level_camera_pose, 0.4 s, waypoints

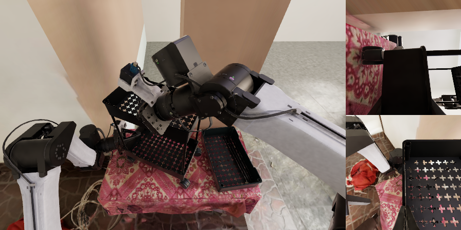R -83 300 283, -70 63 33, 42 0 91, 3. L -150 560 402, 96 3 28, 3 -100 -2, 53. Camera 625, 0 72 69, 100 0 0
R479575321430563533542500591003 L462640351596503528503400498053

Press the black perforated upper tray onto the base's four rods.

R479578321430564533542500591000 L462640351596503528503400498013
